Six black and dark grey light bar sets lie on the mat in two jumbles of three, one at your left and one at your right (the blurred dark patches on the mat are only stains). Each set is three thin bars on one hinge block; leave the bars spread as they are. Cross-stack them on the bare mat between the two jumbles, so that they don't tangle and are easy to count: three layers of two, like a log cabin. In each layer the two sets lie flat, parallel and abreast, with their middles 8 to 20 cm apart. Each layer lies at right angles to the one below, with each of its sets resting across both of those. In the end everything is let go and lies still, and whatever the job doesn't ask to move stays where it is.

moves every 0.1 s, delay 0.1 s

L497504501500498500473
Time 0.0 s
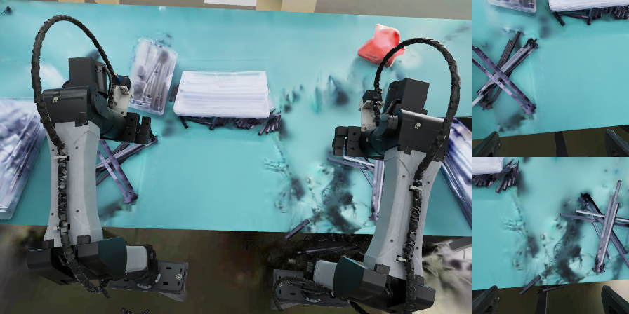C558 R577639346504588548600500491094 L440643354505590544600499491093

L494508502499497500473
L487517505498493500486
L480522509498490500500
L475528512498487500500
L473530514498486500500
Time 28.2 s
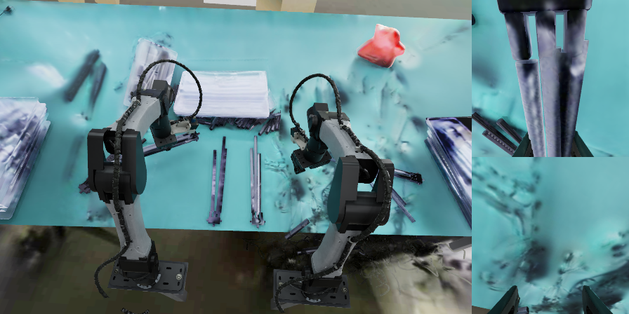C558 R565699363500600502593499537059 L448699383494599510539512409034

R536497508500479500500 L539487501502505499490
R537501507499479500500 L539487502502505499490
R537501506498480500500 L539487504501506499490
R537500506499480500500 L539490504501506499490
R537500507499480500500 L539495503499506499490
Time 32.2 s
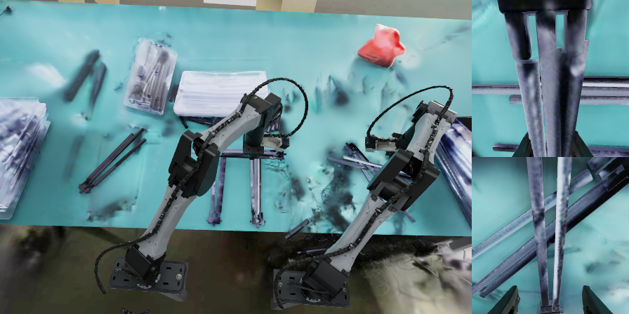C558 R636701372500600503526497597059 L519705380501600505497505400034

hold
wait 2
R500506501 L500505501499501501490
R500514501499500501500 L500511500497501501490
R500521501498500502500 L500516500496501502490
R501523502 L499517498495501502490
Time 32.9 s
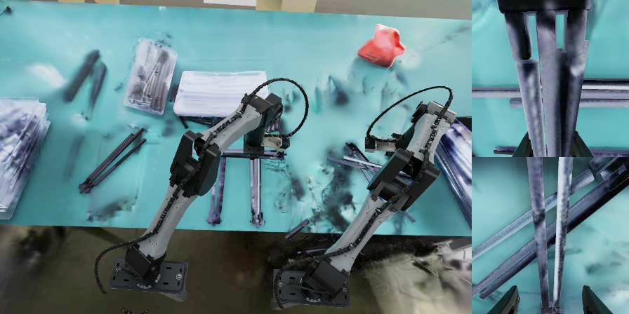C558 R636702372499600503526498597059 L519706380500600504496504400034

R501526502498500502500 L498514498495501502490
R501523502 L498508498497500501490
R501520501 L497505498497500501490
R501519501499500501500 L497505498
R501518501 L497506498497500501490
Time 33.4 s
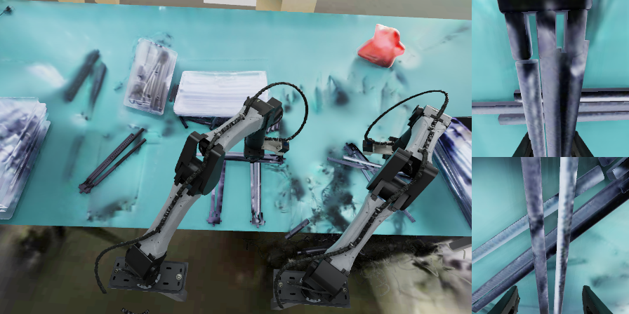C558 R636707372498600501526500597059 L519711380498600500495500400034

R501518501499500502500 L497508499497500502490
R501516500 L497506499
R500516500 L497505499
R501514500 L496503498
R502510501 L496502498
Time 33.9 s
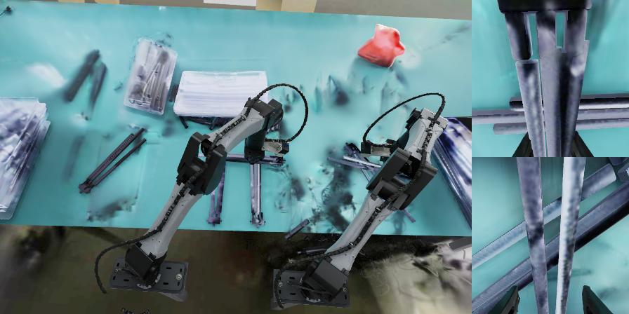C558 R635711372496600500526501597059 L520713380497600498494498400034

R502510500 L496502498
R501509499 L496502499
R501509499 L496502498
R501509499 L496502498
R501508499 L496502499
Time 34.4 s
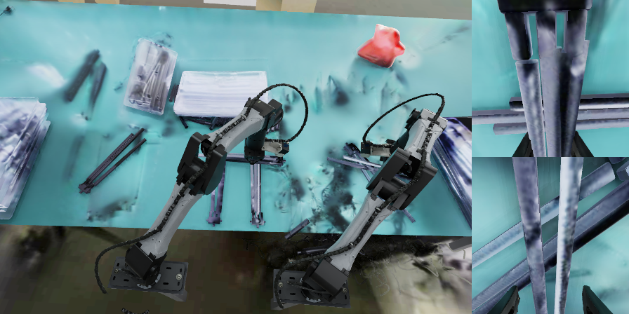C558 R636711372496600500526501597059 L520714380497600498494498400034

R501507499 L497502499
R501506499 L497501499
R500505499 L498501499
R500503500
L501497502
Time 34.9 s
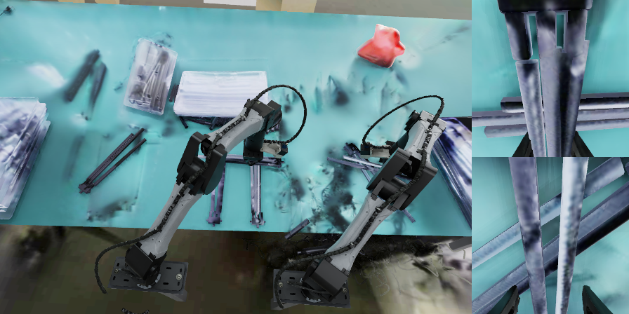C558 R636713372496600500526501597059 L518715379496600497495496400034

L501497502
L501497501
L501497501
L501497502
L501498501
L501498501
L501498501
L501498501
L501498501
R500499500499500500460 L501498501500500499540
R500499500499500500460 L501498501500500499540
R499499499499500500460 L500498501500500500540
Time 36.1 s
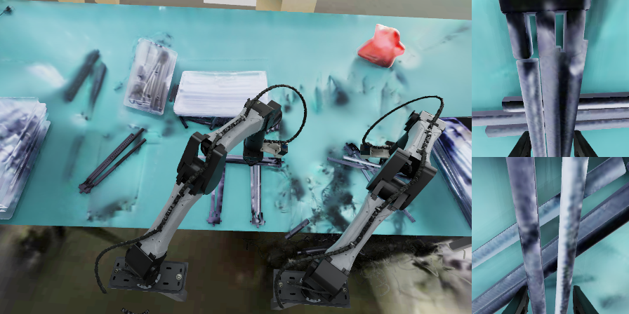C558 R636714372496600500526501597038 L519714379496600497495497400055

R498499498499500500467 L499500499499500500508
R498499498499500500467 L499501499
R498499497499500500467 L499502498
R499499497 L499502498
R499499497 L500503499
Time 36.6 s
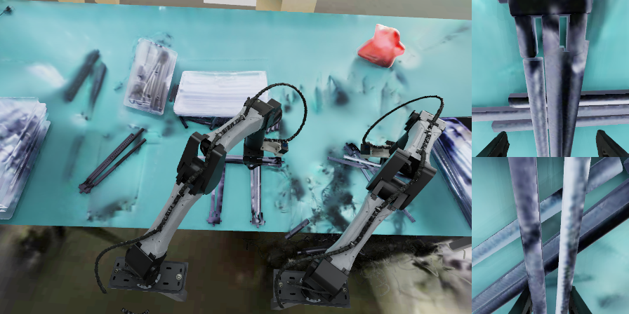C558 R636714373496600500526501597034 L519713380497600497495497400079

R499494497 L500498499500500500500
R499488497500500499490 L500493499501500499500
R499475498502500498490 L500480500503500498500
R499461498504500496490 L500467500505500497500
R494449498505500496490 L491457499506497496500
R489440499507499494490 L483451499507494496500
R478445497507499495490 L470460499505490497500
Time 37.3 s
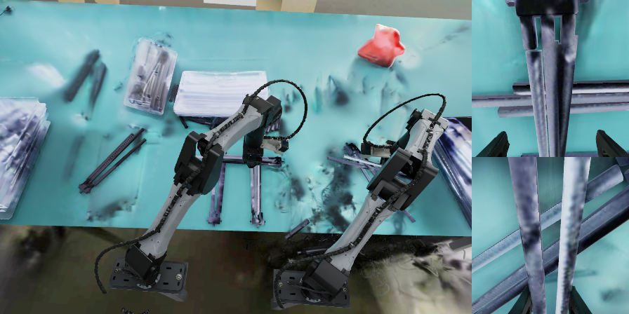C558 R635709371496600500526501597034 L518707379498600499495499400079

R467457495506498496490 L463473501504488498500
R460471498505498496490 L459487501503487498500
R461481503506498496490 L460494501503487498500
R464485505508499495490 L462494502505488498500
R466485505509500495490 L464492504506488497500
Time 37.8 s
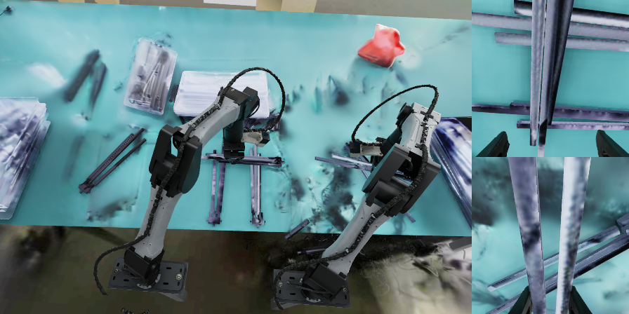C558 R618700365494600497521504598034 L500701378498600498509498400079

R467483505509501494490 L464491505507488497500
R466481507510501494490 L463491506507488497500
R465483507510501495490 L463492505506488498500
R464485505509501495490 L463493504506488498500
R465486504509501496490 L462494503506489499500
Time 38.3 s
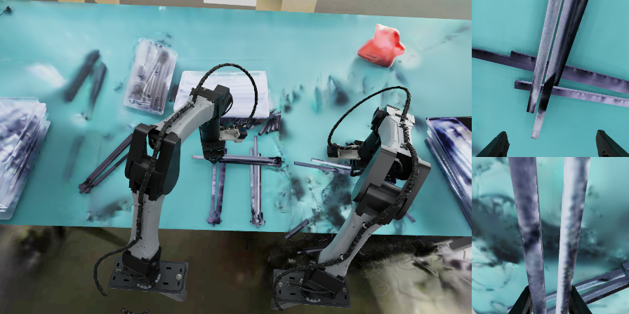C558 R600699362495600498518503598034 L483700378499600500523500403079

R464486505509501496490 L461494502505489499500
R464486504508501497490 L461494502505489499500
R463486504508501497490 L460494502505490499500
R462487504508502497490 L460495501505490499500
R462488503508502497490 L461494501505491499500
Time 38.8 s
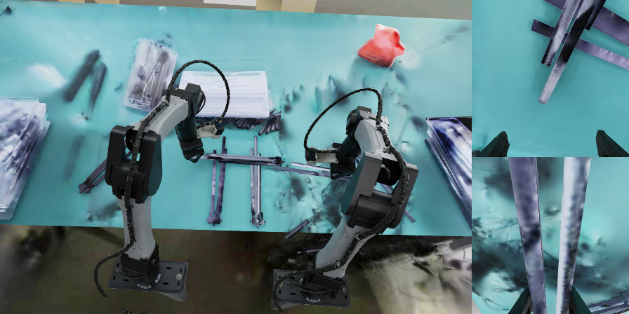C558 R583698358496600498514502599034 L466700377499600500539501408079

R461488503508502498490 L461494501505491500500
R462488503508502498490 L461495501505491500500
R461488502508502498490 L461495500505491500500
R460489502508502498490 L460496500504492500500
R460489502508502499490 L460495500504492500500
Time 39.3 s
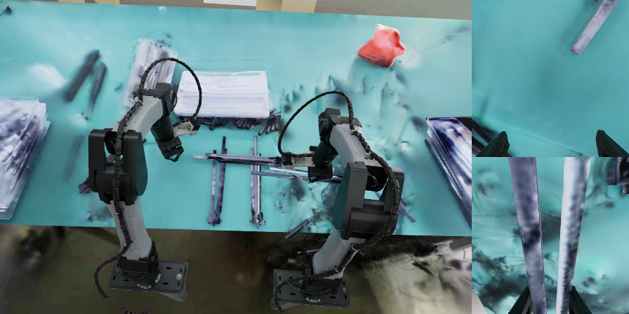C558 R565698355497600498511502599034 L449699377500600502552502415079

R460489503508503499490 L460496500504492500500
R460490503508503500490 L461496500504492501500
R458490502508503500490 L461496500504492501500
R457492502508503500490 L461496500504492501500
R457493502508503501490 L459497501504492501500
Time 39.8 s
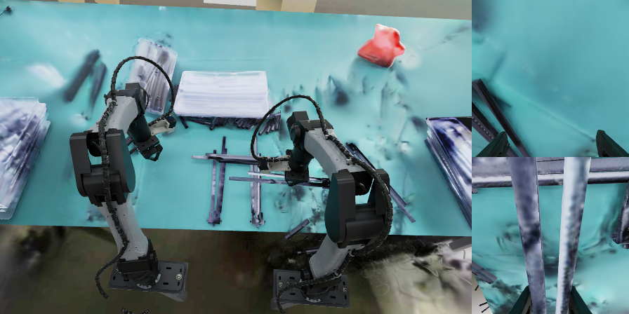C558 R548698352498600498508502600034 L431699376499600502563502423079

R457495502508503501490 L458498502504491501500
R457496502508503502490 L458499505504491501500
R457499503508503502490 L459502505504492501500
R458501504507503502490 L461506504502492501500
R469501507507504502490 L474507504501495500500
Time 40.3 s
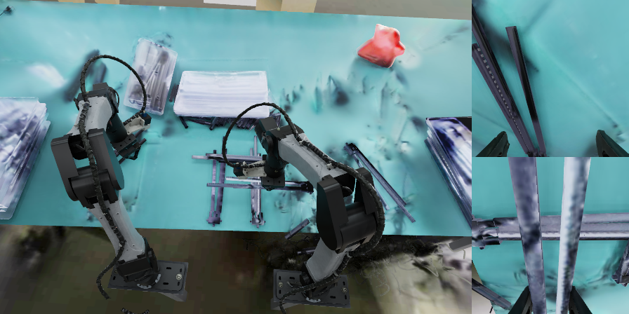C558 R531699348499600500505500600034 L414698376498600505574504433079

R473504507506504502490 L477507505502495500500
R475506509506503502490 L480506505502496500500
R475507508505502501490 L479507504502495500500
R478506508505502501490 L481506505501496501500
R481505509505502502490 L485507505501496501500
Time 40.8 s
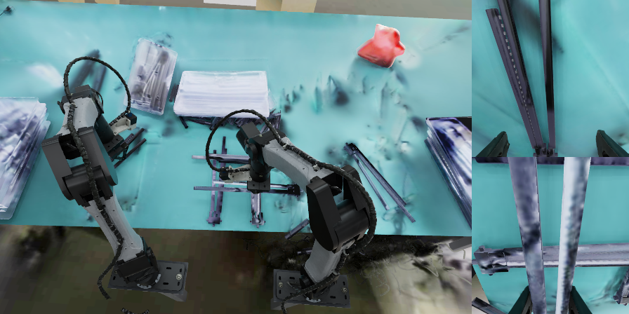C558 R521701346499600501505499600034 L404700375498600505579504439079

R484503511506502503490 L488506506502497501500
R484503511505502503490 L489506504501497501500
R484504509505501502490 L488506504501497501500
R484504509504501502490 L489506505501497501500
R484503509505501502490 L489506505502497501500
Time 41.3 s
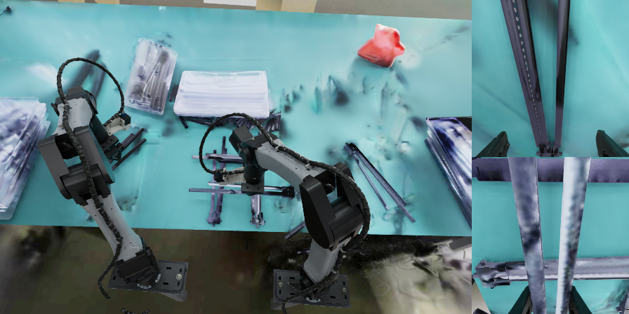C558 R518704346499600501505499600034 L400701375498600505581504442079

R485503510505501502490 L489506505502496501500
R487501511505501503490 L491505505502497501500
R490500511505501503490 L494505506
R491499511505501503490 L497504507
R492499510505501502490 L498504507
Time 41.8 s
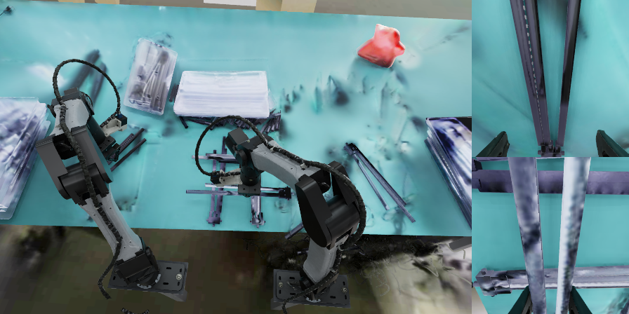C558 R516705345499600501505499600034 L398701375498600504582504444079

R492499510504501502490 L497504506
R492499510504501502490 L498504506
R493499509504501502490 L498504505
R494498508504501502490 L499502504
R496497506503501501490 L500501503
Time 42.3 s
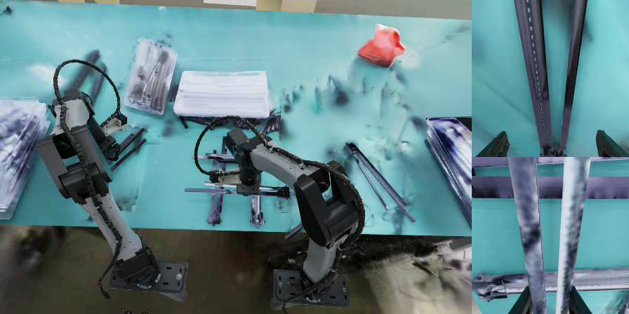C558 R514705347498600503506497600034 L398702376498600505583505444079

R498497504
R499497502
R499497502
R499497501
R499498501
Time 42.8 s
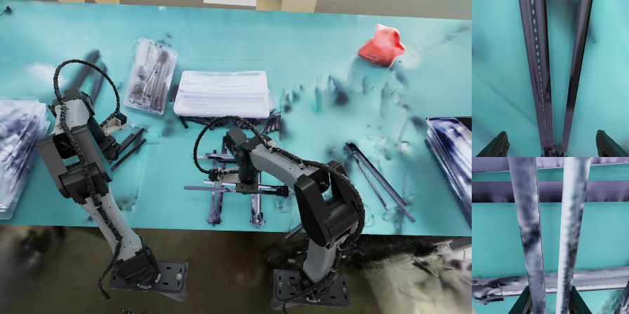C558 R514705348498600505506495600034 L397702376498600506583505445079

hold
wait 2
R501505499499499499490 L500508499498500499500
R501511499 L500517499497500499500
R501516498498499498490 L500524498496500498500
R502519498498499498490 L500524498497500498500
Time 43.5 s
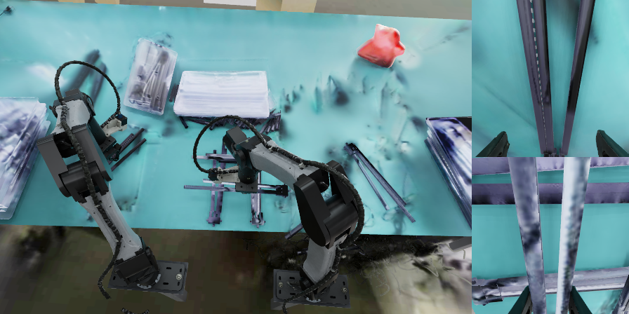C558 R514705348498600506506494600034 L397705376498600504583504445079

R503519497497499498490 L500522497497500498500
R503516497498500498490 L501517497
R504515496 L503516496497501498500
R504514496 L503515495497501498500
R505514495497500498490 L503515494497501498500
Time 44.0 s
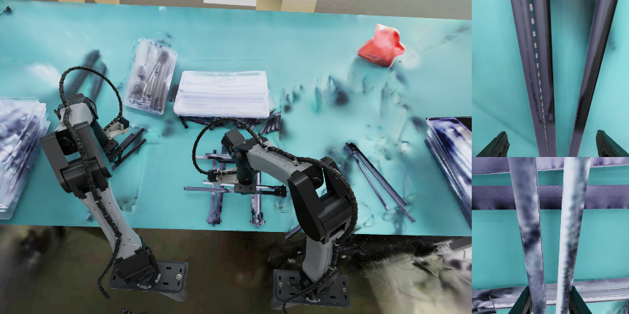C558 R513709349499600505506495600034 L397711378499600503583502445079

R504514495497500498490 L503514494497501498500
R504513495497500498490 L503512494498501498500
R504512495 L504512494497501498500
R504511495 L504512494497500498500
R504510495 L504511493497500498500
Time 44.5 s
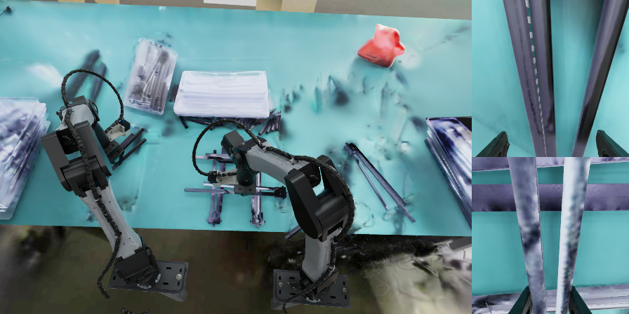C558 R513711349499600504506496600034 L397714378500600502583501445079

R505510494498499498490 L503508494
R505510494497499498490 L503506494
R505509494497500498490 L503505494
R505509494497500498490 L503505494
R504507494 L503505494
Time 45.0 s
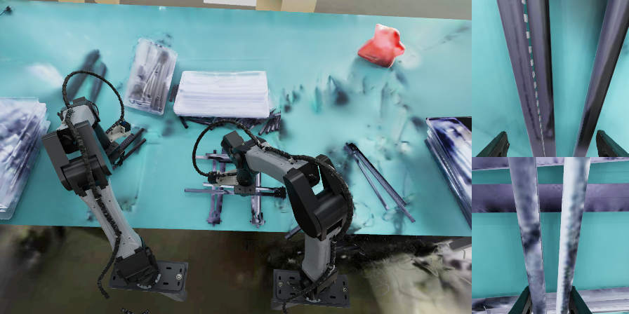C558 R513712349500600503506497600034 L397715378500600501583500445079

R503504496 L503505494
R501501499 L502504496
L501502498
hold
hold
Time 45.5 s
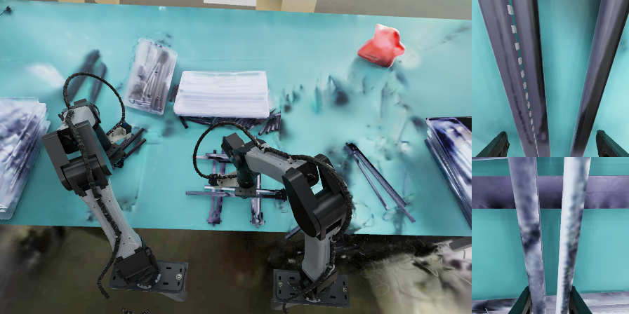C558 R514714348501600502506498600034 L397716376501600499583499445079

hold
R500500500500500500540 L500500499500500500460
R500500500500500500540 L500500499500500500460
R500500500500500500540 L500500499500500500460
R501501500500500500509 L499500500500500500460
R500500500500500500505 L499500500500500500460
